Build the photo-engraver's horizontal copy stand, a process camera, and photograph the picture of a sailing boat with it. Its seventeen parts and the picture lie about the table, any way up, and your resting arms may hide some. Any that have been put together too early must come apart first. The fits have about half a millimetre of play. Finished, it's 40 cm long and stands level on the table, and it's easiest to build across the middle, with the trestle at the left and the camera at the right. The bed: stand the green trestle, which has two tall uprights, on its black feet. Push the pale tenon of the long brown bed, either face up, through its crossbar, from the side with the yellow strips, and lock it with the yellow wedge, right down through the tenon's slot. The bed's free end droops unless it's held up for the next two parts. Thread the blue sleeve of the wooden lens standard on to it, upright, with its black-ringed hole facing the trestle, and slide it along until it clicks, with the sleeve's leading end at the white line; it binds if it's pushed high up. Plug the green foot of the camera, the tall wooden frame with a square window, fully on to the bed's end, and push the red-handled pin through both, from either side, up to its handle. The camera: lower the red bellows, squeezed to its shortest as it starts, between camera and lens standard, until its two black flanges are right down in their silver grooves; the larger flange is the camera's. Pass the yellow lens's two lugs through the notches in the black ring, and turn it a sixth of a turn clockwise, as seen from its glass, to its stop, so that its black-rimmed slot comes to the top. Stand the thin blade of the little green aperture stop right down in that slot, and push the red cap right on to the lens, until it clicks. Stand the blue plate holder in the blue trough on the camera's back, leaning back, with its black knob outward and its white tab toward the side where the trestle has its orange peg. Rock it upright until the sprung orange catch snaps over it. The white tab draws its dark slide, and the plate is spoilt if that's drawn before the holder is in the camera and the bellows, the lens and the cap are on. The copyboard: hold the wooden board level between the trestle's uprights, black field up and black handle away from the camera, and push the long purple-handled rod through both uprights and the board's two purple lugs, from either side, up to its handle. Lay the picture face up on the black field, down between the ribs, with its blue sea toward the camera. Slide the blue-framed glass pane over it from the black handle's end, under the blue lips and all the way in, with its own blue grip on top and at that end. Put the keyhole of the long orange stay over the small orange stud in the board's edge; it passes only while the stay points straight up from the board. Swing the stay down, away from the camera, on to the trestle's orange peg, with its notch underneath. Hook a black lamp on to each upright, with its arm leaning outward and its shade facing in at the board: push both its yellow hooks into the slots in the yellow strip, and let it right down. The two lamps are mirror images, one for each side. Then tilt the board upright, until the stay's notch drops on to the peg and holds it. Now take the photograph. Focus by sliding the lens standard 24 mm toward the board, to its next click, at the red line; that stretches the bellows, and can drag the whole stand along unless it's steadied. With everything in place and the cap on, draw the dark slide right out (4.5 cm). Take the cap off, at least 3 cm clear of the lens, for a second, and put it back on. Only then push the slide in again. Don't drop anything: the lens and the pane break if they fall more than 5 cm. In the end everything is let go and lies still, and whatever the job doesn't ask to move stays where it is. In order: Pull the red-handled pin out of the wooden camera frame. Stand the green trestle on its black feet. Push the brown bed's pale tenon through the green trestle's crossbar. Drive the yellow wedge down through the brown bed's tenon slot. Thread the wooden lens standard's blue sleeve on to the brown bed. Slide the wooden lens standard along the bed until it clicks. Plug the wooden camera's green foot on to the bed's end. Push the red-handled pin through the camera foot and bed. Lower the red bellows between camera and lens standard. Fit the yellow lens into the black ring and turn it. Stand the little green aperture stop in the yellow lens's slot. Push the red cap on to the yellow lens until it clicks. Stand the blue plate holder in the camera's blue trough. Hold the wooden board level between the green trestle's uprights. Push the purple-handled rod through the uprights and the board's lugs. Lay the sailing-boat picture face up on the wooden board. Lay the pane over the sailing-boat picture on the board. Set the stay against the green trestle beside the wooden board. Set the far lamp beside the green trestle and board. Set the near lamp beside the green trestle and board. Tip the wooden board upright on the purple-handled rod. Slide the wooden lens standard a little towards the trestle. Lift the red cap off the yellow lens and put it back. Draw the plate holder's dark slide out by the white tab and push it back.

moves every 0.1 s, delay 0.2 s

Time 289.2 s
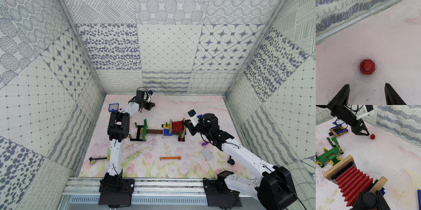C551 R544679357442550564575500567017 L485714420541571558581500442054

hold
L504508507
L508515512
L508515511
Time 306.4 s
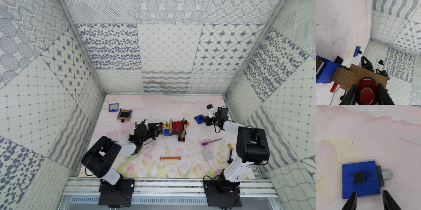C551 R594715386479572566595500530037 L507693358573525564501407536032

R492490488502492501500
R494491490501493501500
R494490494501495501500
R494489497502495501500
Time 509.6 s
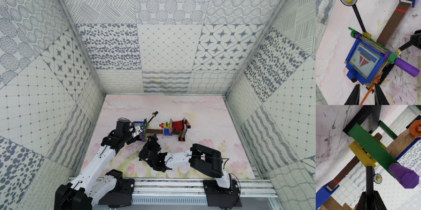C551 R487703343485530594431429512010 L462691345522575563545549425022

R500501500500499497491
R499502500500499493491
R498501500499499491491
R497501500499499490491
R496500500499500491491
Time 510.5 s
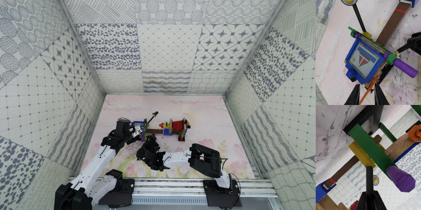C551 R485702343487532594425434512010 L462691345522575563545549425022

R498502500
R499503500
R499504500
R499505500
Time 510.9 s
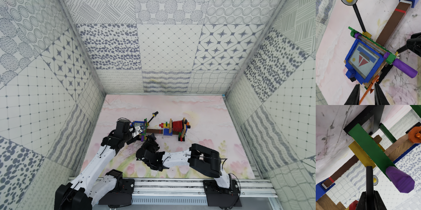C551 R485702343487532594425435512010 L462691345522575563545549425022

R499506500
R499507500
R499508500
R500508500
R500509500499499497491
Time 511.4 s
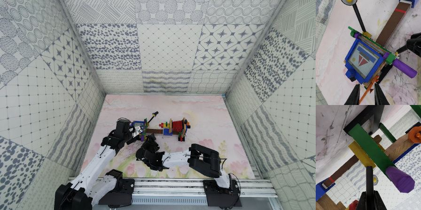C551 R485702343487531594425435511010 L462691345522575563545549425022

R500509499498499497491
R500509499498499497491
R500508499498499497491
R500508499498499497491
R500509499498499497491
R500508499498499497491
R501508499498499497491
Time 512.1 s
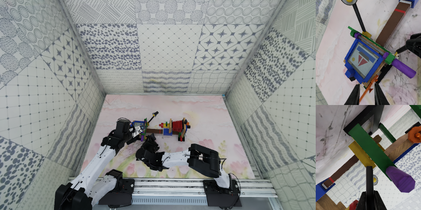C551 R484703343488531594425435512010 L462691345522575563545549425022

R501508499498499497491
R501507499499499497491
R501507499499499497491
R502507499499499497491
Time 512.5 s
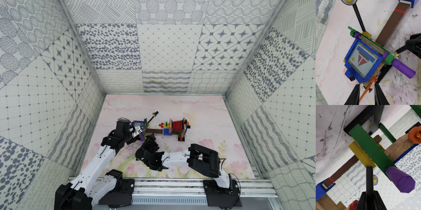C551 R484703343488531594425435512010 L462691345522575563545549425022

R501507499
R501506499
R501504499
R500503499499499497491
R500502499499499497491
R499502499499499497491
R499502499499499497491
R499502499499499497491
R500502499
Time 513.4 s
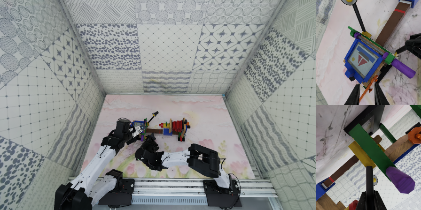C551 R484702343489531594424436512010 L462691345522575563545549425022

R500502499
R500502499
R500502499
R500502499
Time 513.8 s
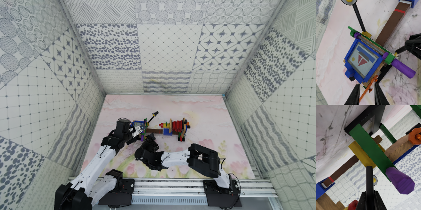C551 R484702343489532594424436512010 L462691345522575563545549425022

R500502499
R500502499
hold
R500496499
R500496499
R500496499
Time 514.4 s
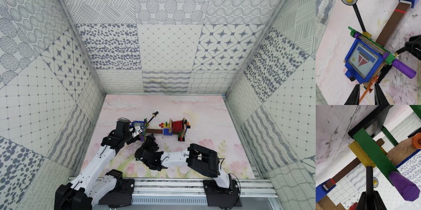C551 R484704343488533594423438512010 L462691345522575563545549425022

R501496499
R500496499
R500496499
R501496499
R501496499
R501496499
R500497499
R500497499
R500497499
R500497499
R500497499
R500498500
R500498500
R500498501
R500498501
R500499501
R499500501
hold
R499501501500500500491
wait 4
R499500501500500500522
R499500501500500500522
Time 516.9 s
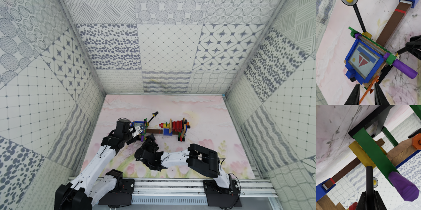C551 R484704343488533594422439512010 L462691345522575563545549425022

R500500502500500500518
R502499504
R503498506
R503498505
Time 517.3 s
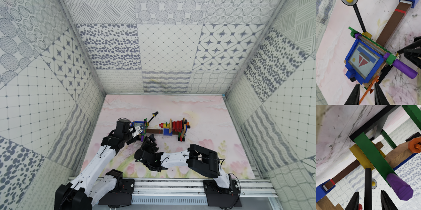C551 R483705342486534593421439511031 L462691345522575563545549426022

R506497494500504502500 L498498488497502502500
R510496483499504502500 L495496476493503503500
R506493472496504511500 L488491470487509507500
R499489461494503521500 L483486469481514510500
R489493465489504534500 L477497483472521510500
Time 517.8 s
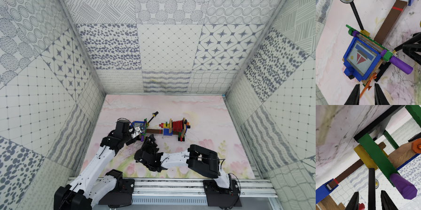C551 R484705339487536592422439513031 L460689342522577560542548423022

R483502474484505544500 L475513493463527509500
R480511482479505547500 L476525501461531500519
R477514484476504549500 L481529503461534491519
R474511486473502549500 L492523508472535478510
